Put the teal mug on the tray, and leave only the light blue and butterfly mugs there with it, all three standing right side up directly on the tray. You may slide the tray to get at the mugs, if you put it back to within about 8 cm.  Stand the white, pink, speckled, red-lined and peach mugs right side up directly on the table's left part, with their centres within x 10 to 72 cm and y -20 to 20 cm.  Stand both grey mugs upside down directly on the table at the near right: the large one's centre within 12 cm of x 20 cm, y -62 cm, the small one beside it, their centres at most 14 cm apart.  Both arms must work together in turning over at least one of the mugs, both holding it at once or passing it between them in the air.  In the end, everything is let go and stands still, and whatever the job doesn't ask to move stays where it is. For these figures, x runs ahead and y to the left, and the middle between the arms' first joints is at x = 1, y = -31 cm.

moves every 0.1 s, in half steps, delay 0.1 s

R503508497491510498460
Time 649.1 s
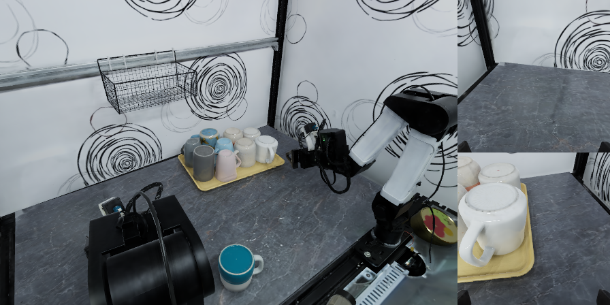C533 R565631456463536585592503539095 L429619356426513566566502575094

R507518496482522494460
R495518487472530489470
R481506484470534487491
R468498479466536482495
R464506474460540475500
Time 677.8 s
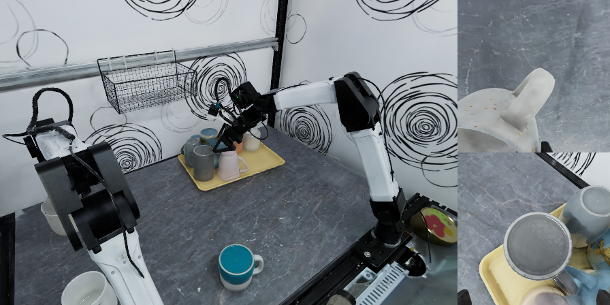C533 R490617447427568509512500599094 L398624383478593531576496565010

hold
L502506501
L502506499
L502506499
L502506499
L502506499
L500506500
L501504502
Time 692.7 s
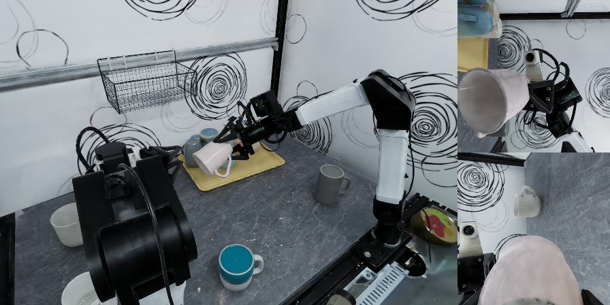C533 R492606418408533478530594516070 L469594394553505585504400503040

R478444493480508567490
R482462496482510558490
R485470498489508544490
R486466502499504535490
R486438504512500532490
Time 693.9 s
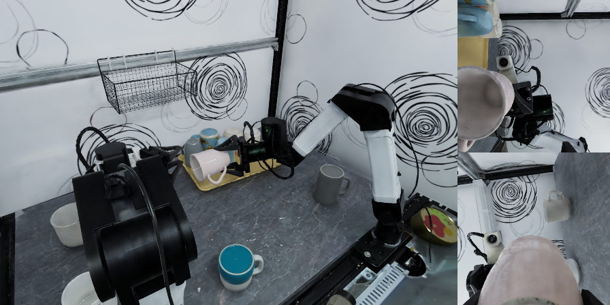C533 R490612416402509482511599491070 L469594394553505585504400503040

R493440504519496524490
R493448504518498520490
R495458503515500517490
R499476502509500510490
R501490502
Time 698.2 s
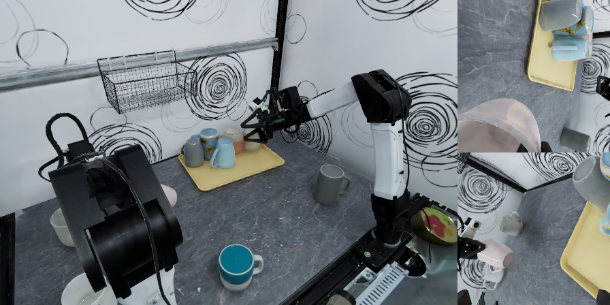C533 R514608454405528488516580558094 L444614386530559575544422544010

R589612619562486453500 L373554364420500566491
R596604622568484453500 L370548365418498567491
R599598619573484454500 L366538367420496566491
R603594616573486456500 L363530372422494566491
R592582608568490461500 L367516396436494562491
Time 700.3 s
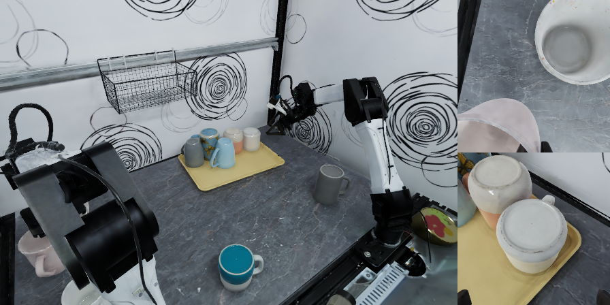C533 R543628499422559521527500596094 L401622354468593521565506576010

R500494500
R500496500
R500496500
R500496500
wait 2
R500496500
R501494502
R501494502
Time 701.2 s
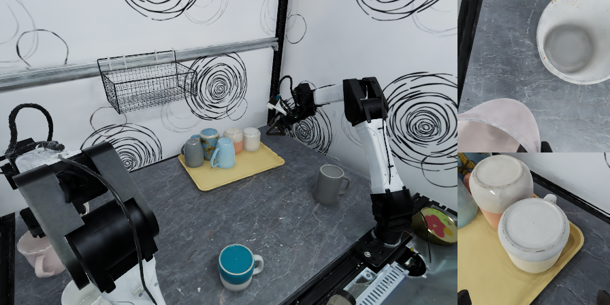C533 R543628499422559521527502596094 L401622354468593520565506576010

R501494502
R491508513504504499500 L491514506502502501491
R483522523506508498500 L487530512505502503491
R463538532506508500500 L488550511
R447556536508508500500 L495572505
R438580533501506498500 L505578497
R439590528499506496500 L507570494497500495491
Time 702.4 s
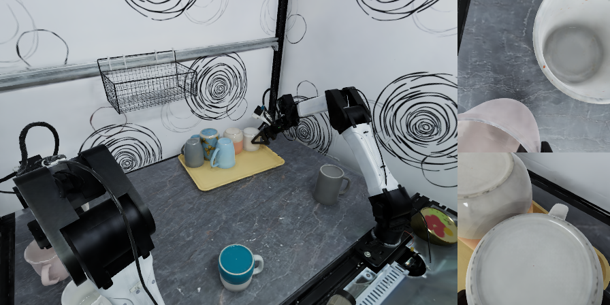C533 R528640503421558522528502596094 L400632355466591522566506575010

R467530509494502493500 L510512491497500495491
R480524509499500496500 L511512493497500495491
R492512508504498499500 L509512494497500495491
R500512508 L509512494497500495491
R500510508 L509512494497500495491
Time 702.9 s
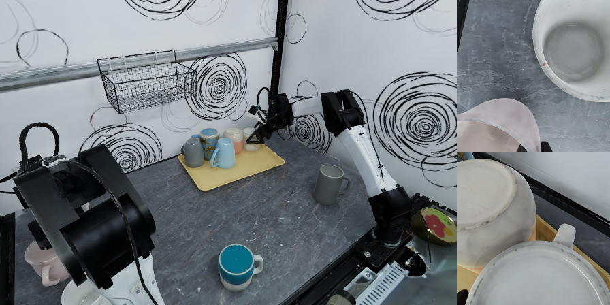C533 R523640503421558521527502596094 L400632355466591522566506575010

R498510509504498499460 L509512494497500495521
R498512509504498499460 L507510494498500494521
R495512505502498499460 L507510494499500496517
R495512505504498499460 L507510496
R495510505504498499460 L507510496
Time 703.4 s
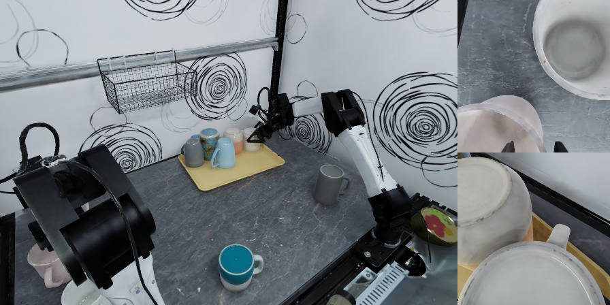C533 R524640504421558522528502596083 L400632355466592522566506575029

R495510503 L507510496
R497480497498498501490 L518496489496500491500
R501450487494498500490 L528482482492500486500
R515410478494494500490 L544440493504500474500
R529372470498492501490 L548398510518498466500
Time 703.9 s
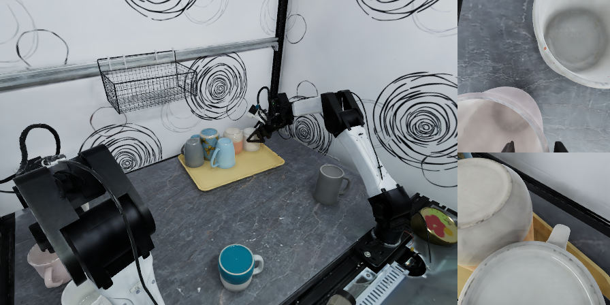C533 R524640503422559520527504596083 L402632353470594519566506575029

R538314470497500511490 L569374542547502451511
R540256471495508520490 L595372562568502435511
R507224447488518542490 L625400583580508425506
R470218417483524560490 L645418603586514424500
R440268367462524570490 L659428609587516422500
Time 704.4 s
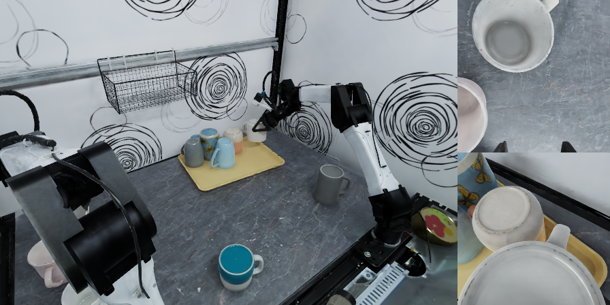C533 R529622498422560517532515593083 L412614362496588547563466569039

R418318344449524575490 L665432608587518422500
R410370346444530577490 L668422605585520422500
R416394361441538575490 L664408600584522424500
R425390371442542577490 L643400582576522435500
R429372380447546582490 L625398569570520443500
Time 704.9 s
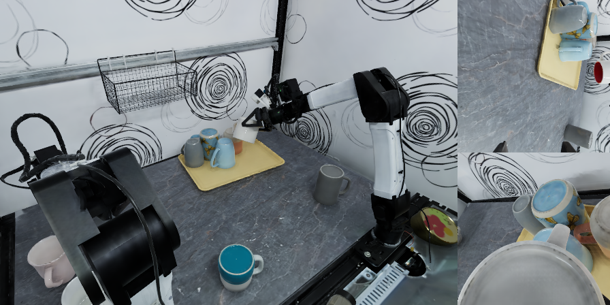C533 R515611465410542514539560570083 L442610379534553578537416540039

R432360381448548588490 L601402554560518451500
R434354381448548592490 L586410546552516455500
R430374384443550591490 L565412543548510463500
R432392390439550590490 L554416542545502468500
R428394405446546586490 L549428537538502470500
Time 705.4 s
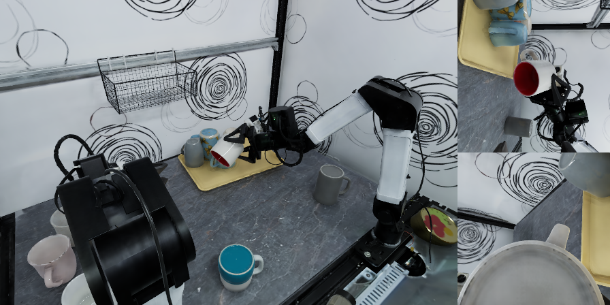C533 R499612432406525522531592526083 L460602389548517586510401514039

R424390423452542585490 L547444531532504471500
R441406455468532568490 L537464521521504478500
R460416480481524553490 L529482515515504486500
R485408506495518543490 L520482505511504495500
R500400523506514538490 L514482498509506502500
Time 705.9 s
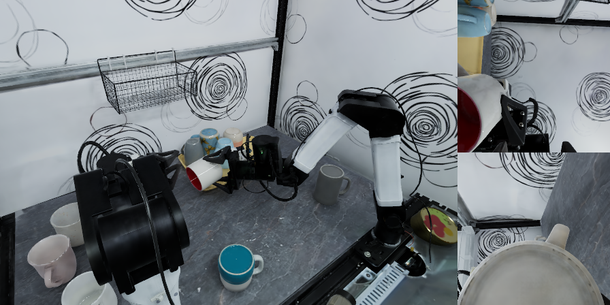C533 R484617410405517527517599497083 L467596394552499586496400501039

R506394523509512535490 L511484495507504502500
R505396519509510535490 L509488496507504502500
R505398519509510535490 L510488497507504502500
R505398519509510535490 L510488497507504502500
R505398519509510535490 L508490498505504503500
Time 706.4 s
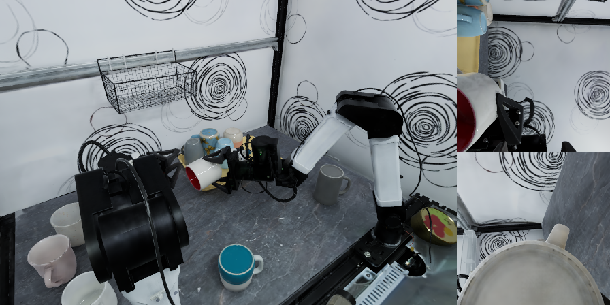C533 R483617410405516528516599496083 L468596394552497585496400500039

R505398519509510535490 L508490498
R505402517509508533490 L508492498
R504408514508506531490 L508492498
R503420510507504527490 L506494498
R501440504505502519490 L506496498
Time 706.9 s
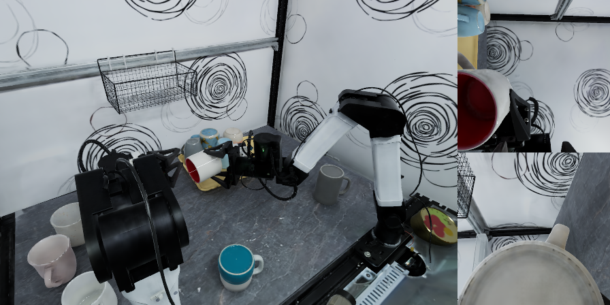C533 R484611412406508532508600498083 L468595394553497585497400498039

R498466501503500512490 L504496499
R498488499
R498504499
R499508498
R499510498
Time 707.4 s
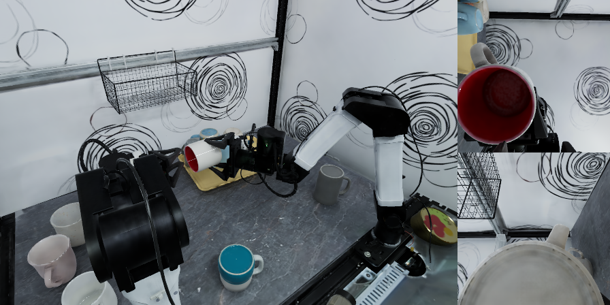C533 R484603413406500533500600500083 L469595394553496584497400498039

R499510498
R499508498
R499508498
R499508498
R500508500
R500508500
R500508500
R500508500
R500508500
R500508500
R500506500
R500506500
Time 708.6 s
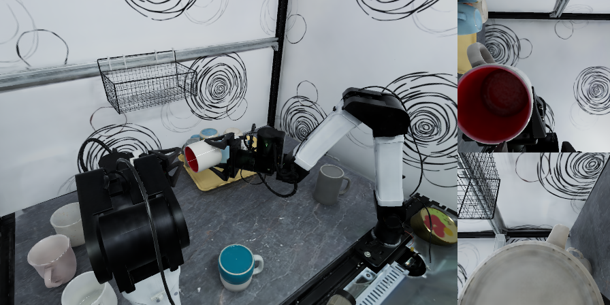C533 R484604413406500533500600500083 L469594394553496584497400497039

R500504500
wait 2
L499506519498494501500
L499512537498490501500
L513514557498490501500
L519514572499490502500
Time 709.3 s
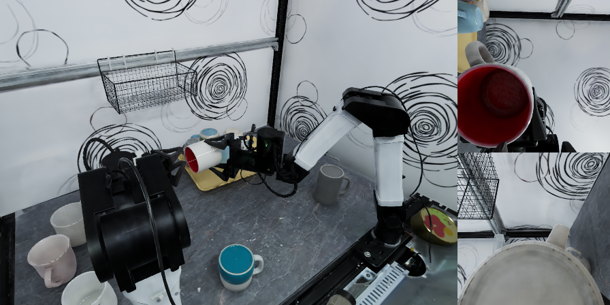C533 R484604413406501533501600500083 L471594396553497585496400498039

L522520577496492501500
L522522575496492501500
L516518562496494501500
L511516549
L507508525500498500500
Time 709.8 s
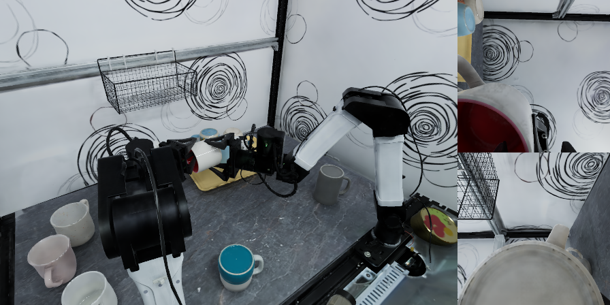C533 R484604413406501533501600500083 L478594407553497585497400499039

L506502507504504499500
L505504503502504499460
L505506503502504499460
R500514500 L505500503504504501482
R500512500503502495460 L504504501501506498492
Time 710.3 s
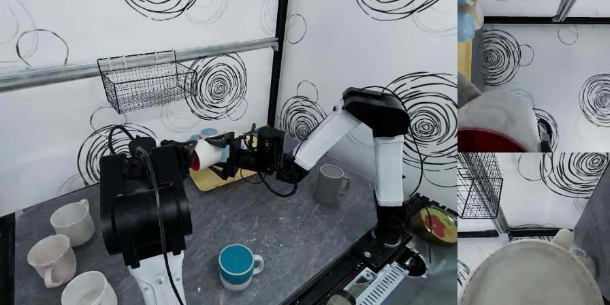C533 R483603413405499532498600498081 L478594409551497586498400498009

R500512500503502495460 L504504501501506498492
R500512500503500495460 L504504501501506498492
R501512502503502495514 L504504501
R500510500503500495514 L504504501
R500510500501500496513 L506500500
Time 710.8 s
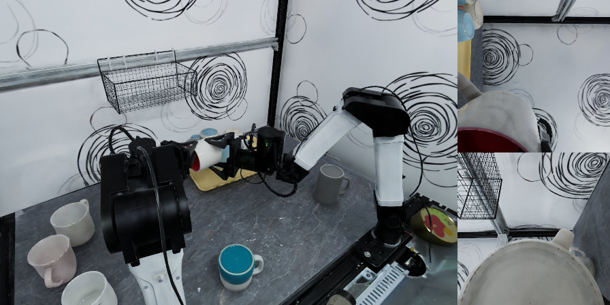C533 R484603413406499533499600500088 L478595409552497585497400498009

R500510500 L501490502
R499506498 L499486502505498503492
R499506498 L497486503505496503492
R512502499499494502500 L488498487502500508492
R525498500501486504500 L482512470497506513492
R554502515514480498500 L472532464489508530492
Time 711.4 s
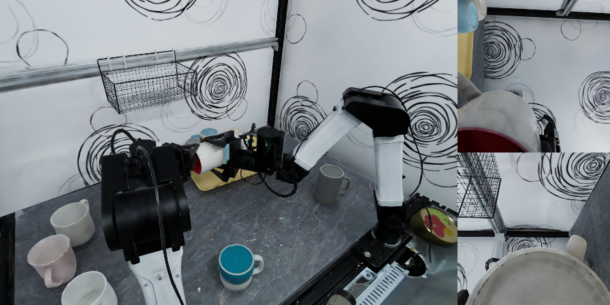C533 R484604413405500532501600502094 L479597409555498583496400500009

R579502533530476494500 L461548463482508542492
R593522563555468481500 L445564463475502556492
R594548575574456468500 L438574462471500563492
R587562589585450461500 L436592455463504572492
R582568594588448458500 L433610447454506576492
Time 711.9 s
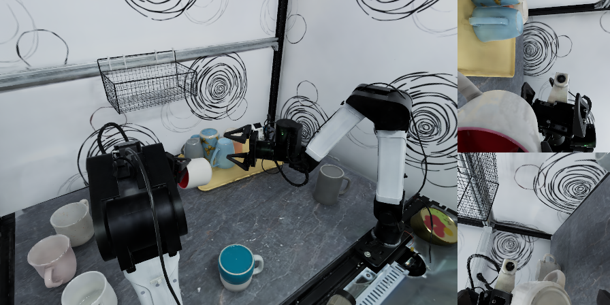C533 R501607431403503524510596527094 L471608405555524580521403514009

R573574599584448459500 L422606440446512584492
R569578600581448462500 L413604434439516590492
R568586594573450462500 L408598433433518592492
R567590590567452462500 L410588431431520592492
R564586578559456464500 L405568430431518592492
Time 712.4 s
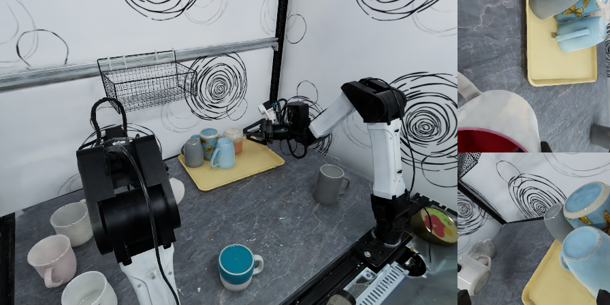C533 R517614462402514512518561577094 L455621401532568566567434534009

R564582570554460467500 L400552433433518592492
R562582562546462469500 L408538441441516582492
R561580561542464470500 L421530450446514572492
R560580563535472466500 L450524459459510550492
R559580561530480465500 L469520467469508533492
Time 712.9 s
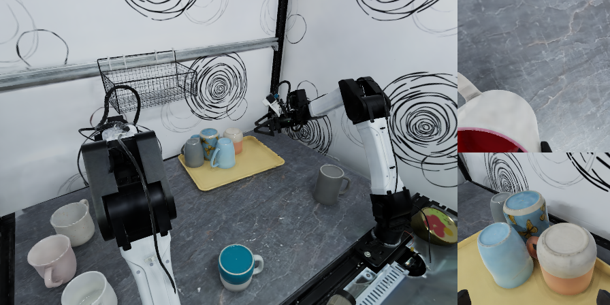C533 R528619487405529507512514598094 L438626398495590543590485541009

R546568542516486473500 L483510473481502515492
R531558525503492481500 L487502481491498506492
R513542495487492491500 L489502482493498504492
R498528476481492499500 L491502482493498504492
R496526470476494502500 L494502483493498504492
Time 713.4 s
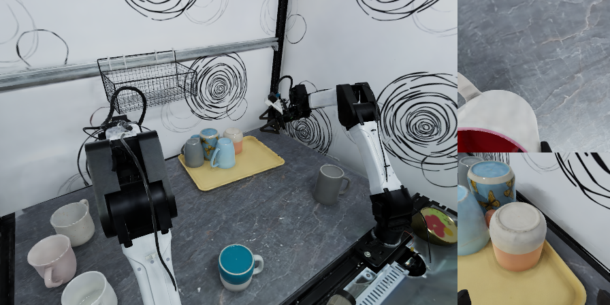C533 R534623500408538510506490599094 L436627397490592539592494539009

R498526469476494502500 L492502484493498504492
R501526471476496502500 L491502482493498504492
R501526471476496502500 L491502482493498504492
R499526471476496502500 L494502483493498504492
R501526471476496502500 L496502485494498502492
R499526473476496502500 L498502486
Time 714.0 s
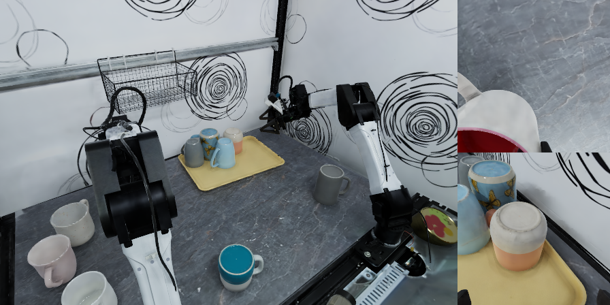C533 R534623500408538509506491599094 L436627396488592538592495540009

R500522477480496501500 L499500490
R500516485485498500500 L500500494
R500514492490498501500 L501498496
R499508496
hold
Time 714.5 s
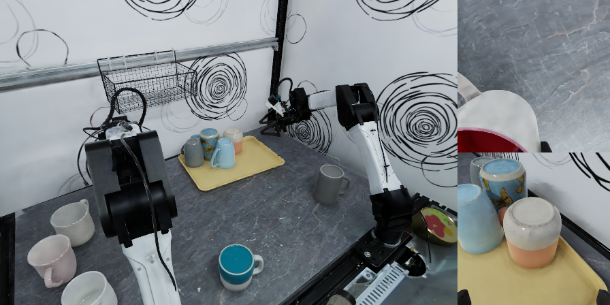C533 R534626496408538504504501600094 L436628395488593536591496540009

hold
R499494504
R501494504
R499494504
R499494504
R499494504
R501496504
hold
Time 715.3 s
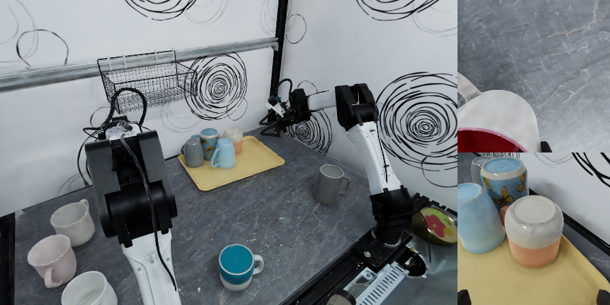C533 R534626496407538503504502600094 L436628395488593536592496540009

hold
hold
R484514510501504498500 L498514507502500501492
R466528519501510496500 L493528514505500503492
R437534527503510497500 L493546514505500503492
R410538528506510498500 L492554517507500502492
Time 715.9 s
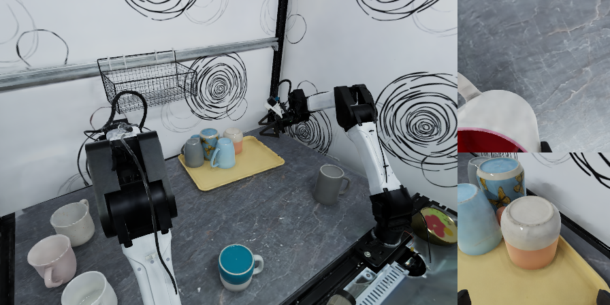C533 R532627497407537504505502600094 L436630395489593536592496540009

R394544521506508498500 L493554514
R395546517506510498500 L493550512502500501492
R414534518503510497500 L495542512
R433522520503510497500 L495540512500500500492
R449512519501510496500 L496530507
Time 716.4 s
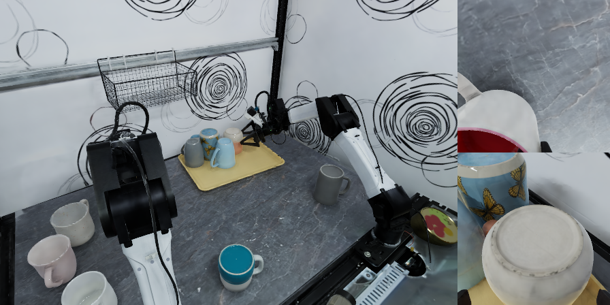C533 R511638496407538502503503600094 L436636395488592538592496540009

R458510513496510493500 L499518502
R463512510496510493500 L499518502
R464514503496508493500 L497518503
R476506502501504496500 L497518503
R489494505506500500500 L499518502
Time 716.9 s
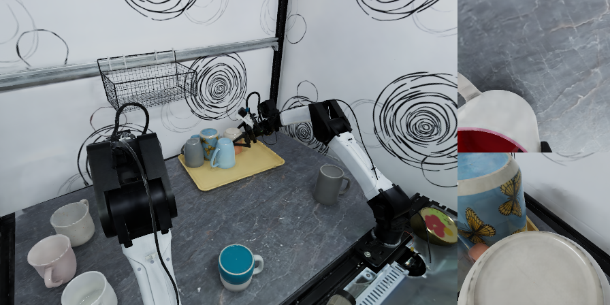C533 R504639497408538503504503600094 L436636395488592538592496540009

R497492505506500500500 L499520502
R499494504506502500500 L497518503
R499494504506502500460 L497518503498500499522
R499494504506502500460 L499518502498500499522
R499494502504500501460 L499516502498500499517
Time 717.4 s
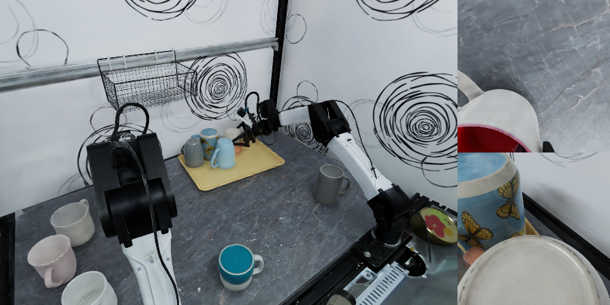C533 R503639497408538503504503600089 L436636395488592538592496540020

R499494502504500501460 L500518500
R499494502504500501460 L501516498
R499494502 L501510496
R498462499499500502490 L509490485493500496500
R498430494493500504490 L516476475487500491500
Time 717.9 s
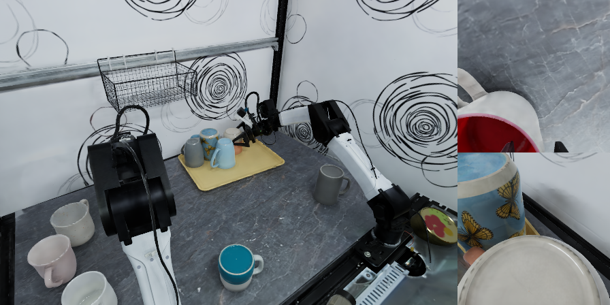C533 R503639497408538503504503600089 L435638396488592537592496540029

R512404489481504507490 L528432482496498478500
R527378483471506508490 L539396490507496463500
R539330484462510514490 L553386497527492437511
R546280488462512522490 L566388499544490414511
R547226498472516536490 L575396511558492406506
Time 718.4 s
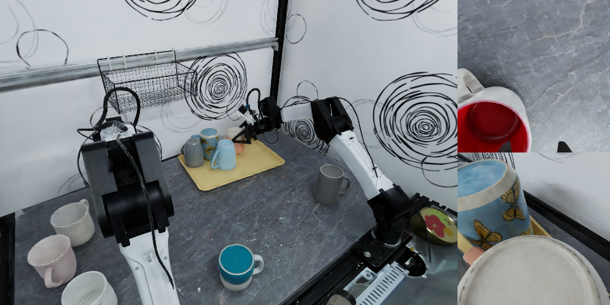C533 R506634495408540502510519598089 L437626397501591542589480541037

R546196501483518546490 L578398531573494409500
R526214473476528552490 L595416533573498409500
R506244445470538558490 L607424528573502409500
R487304402454540562490 L610426517566506413500
R467340381451542565490 L609420507564508419500
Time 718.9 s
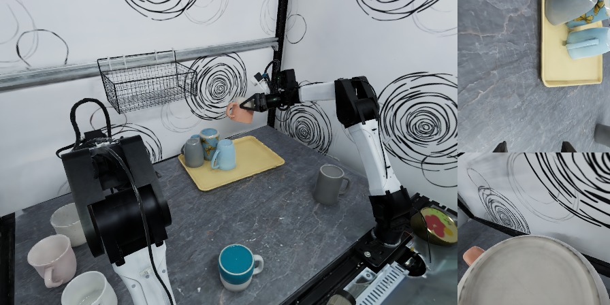C533 R514599492404524514524545586089 L449620398537561570558426533039

R453376368451540566490 L593412499558508431500
R454394369453542566490 L582408491555510440500
R460402380456546567490 L571418488547510449500
R467404389458550569490 L570434484539510453500
R471404396459554571490 L556448485533504460500
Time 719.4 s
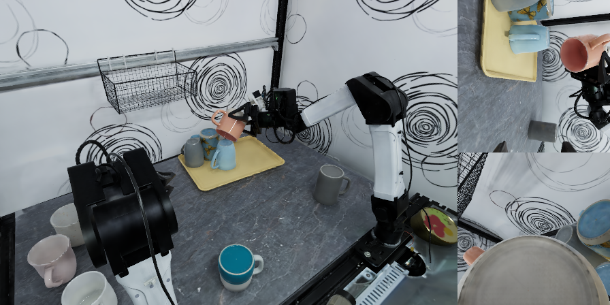C533 R503602459405516527528581551089 L461617396550524583520403515039

R471404398459556573490 L543460491527496468500
R469418398457556571490 L533480491517496477500
R470432400454556570490 L529496490508498483500
R475434411457550567490 L523490492508504492500
R478438425461546566490 L518486491508508498500
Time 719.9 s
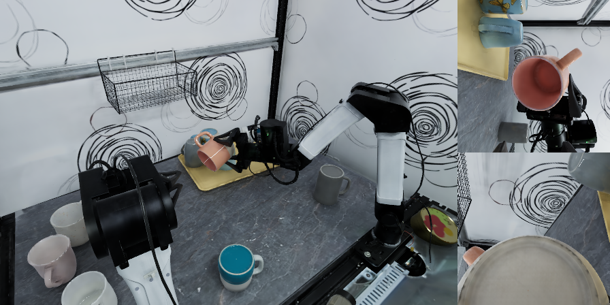C533 R491611426411515542523596514089 L466614395550506586504400505039

R485438456475536556490 L520488491506508500500
R490448478483526546490 L520492491504508501500
R499438504495520534490 L520492491502508501500
R503426518504514530490 L520492491502508499500
R504420522507512527490 L520494491502508499500
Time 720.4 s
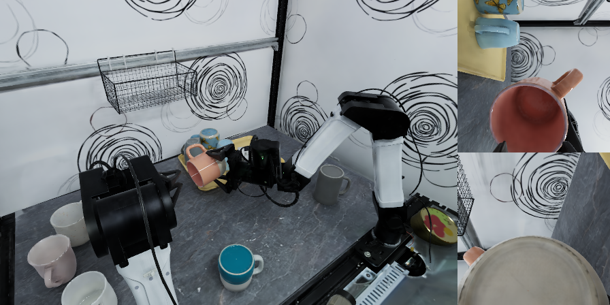C533 R486614413414513549513599497089 L466614395550505586503400504040

R503420520507510527490 L520494491502508499500
R501420518507510527490 L518494491502508499500
R501420518507510527490 L514494492502506501500
R503420518507510527490 L511494495
R501420518507510527490 L505494497
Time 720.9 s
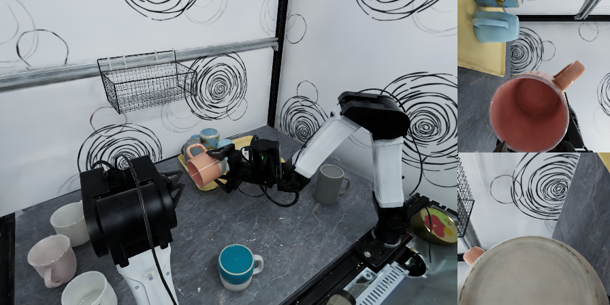C533 R486614413414513549513599497089 L468614394553505585503400504040

R500420516507510527490 L504492499
R499424513507508527490 L500492500
R500434508506504523490 L500494500
R501450504505502517490
R501470502503500510490
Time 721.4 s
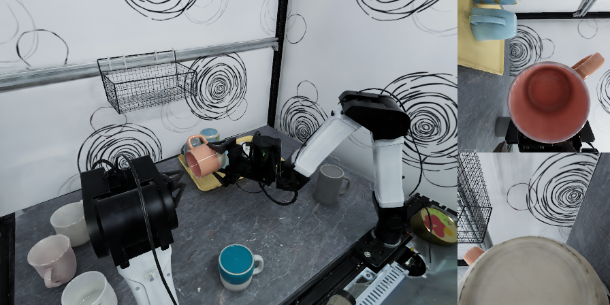C533 R486607415415504553504600499089 L469613394553504584503400503040

R500488500
R498504499
R499512498
R499512498
R499512498
R499512498
R499512498
R500510500
R500510500
R500510500
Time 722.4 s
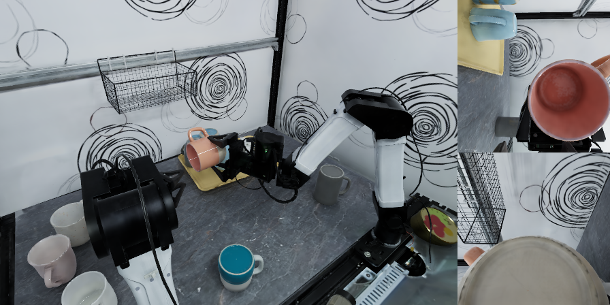C533 R486603415416499554499600500089 L469613394553504584504400503040

R500508500
R499506498
R499504498
hold
hold
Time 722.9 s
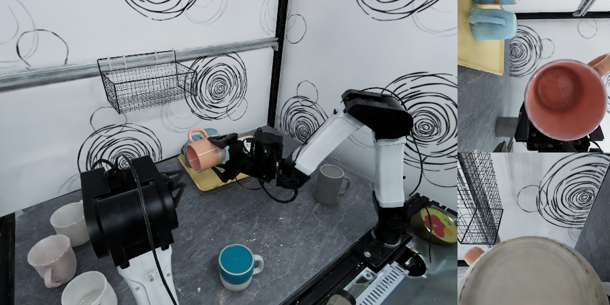C533 R486604415416501554501600500089 L469613394553504584504400502040

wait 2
L499498519501494498500
L500496539503490497500
L514506562501490496500
L523516581497492495500
L528530584492494492500
L528536577485496489500
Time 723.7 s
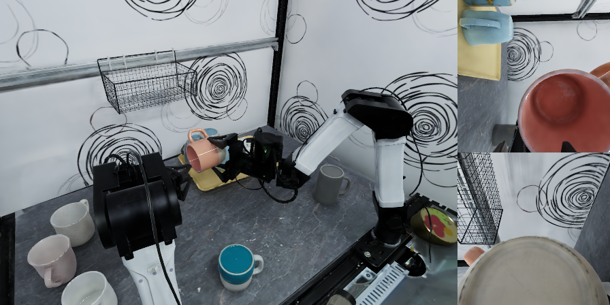C533 R486604415416501554501600500089 L474612402552503585504400501040

L521532563488496493500
L516524552490498494500
L508514529498500499500
L501506510502504501500
L495508505502502499460
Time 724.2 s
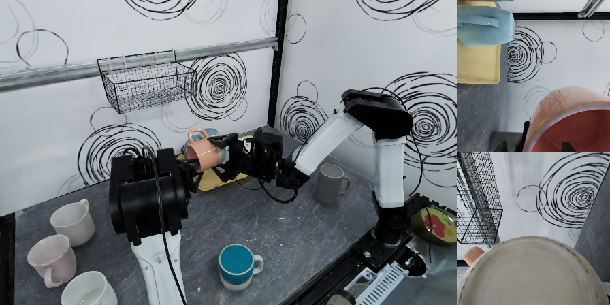C533 R486604415416501554501600500089 L480614410553504585503400503040

L495508505500502500460
L498508507500502500482
R501504502498500501460 L497506505503502503492
R500504500498500501460 L495506505503502503492
R500502500498500501460 L495506505503502503492
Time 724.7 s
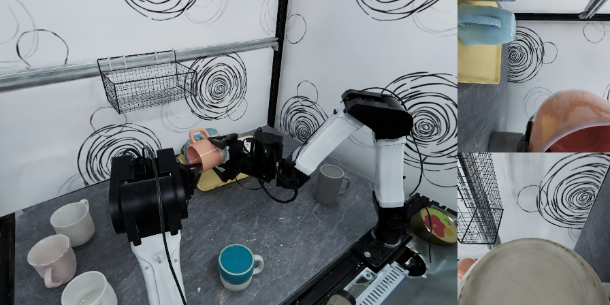C533 R486604415416500554501600501087 L480614410553505585502400504009

R500502500498500501514 L497504505
R500502500498500501508 L500504506
R500502500498498501508 L499504504
hold
hold
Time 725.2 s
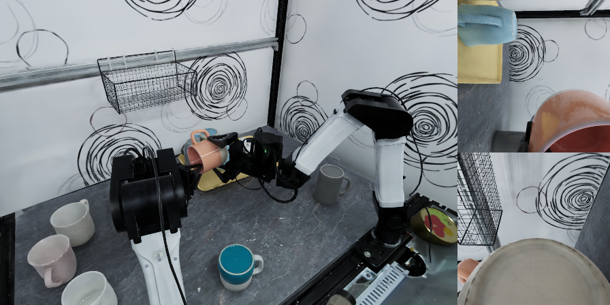C533 R486604416416501554501600501094 L480615411554505584504400503009

R499500496
R507498496501492502500 L492508484496504501492
R518496497502484506500 L487518464491508506492
R545502513515478494500 L479544442480508518492
R571504535529476484500 L470564423468504529492
